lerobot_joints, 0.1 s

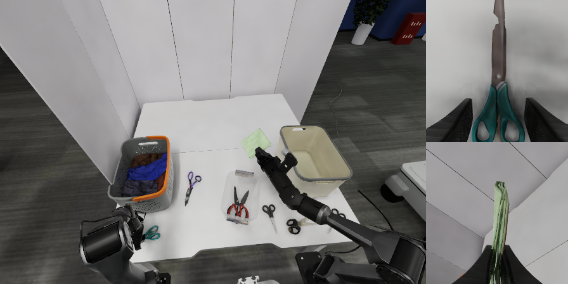R joints 40 74 -50 65 -29 -5, 376 -132 367, 97 22 -9, 6 -60 -80, 7. L joints 21 95 -36 -2 35 -83, 209 397 36, -2 0 -100, 96 29 -2, 47. Camera -94 70 936, 69 -3 -73, -7 -100 -3
{"right_j1.pos": 39.8, "right_j2.pos": 74.1, "right_j3.pos": -49.9, "right_j4.pos": 64.6, "right_j5.pos": -29.4, "right_j6.pos": -4.9, "right_grip.pos": 7, "left_j1.pos": 21.4, "left_j2.pos": 95.1, "left_j3.pos": -36.1, "left_j4.pos": -1.8, "left_j5.pos": 35.3, "left_j6.pos": -83.2, "left_grip.pos": 47}

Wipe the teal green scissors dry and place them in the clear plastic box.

{"right_j1.pos": 39.8, "right_j2.pos": 74.1, "right_j3.pos": -49.9, "right_j4.pos": 64.6, "right_j5.pos": -29.4, "right_j6.pos": -4.9, "right_grip.pos": 0, "left_j1.pos": 21.4, "left_j2.pos": 95.9, "left_j3.pos": -35.3, "left_j4.pos": -1.6, "left_j5.pos": 33.7, "left_j6.pos": -83.5, "left_grip.pos": 48}
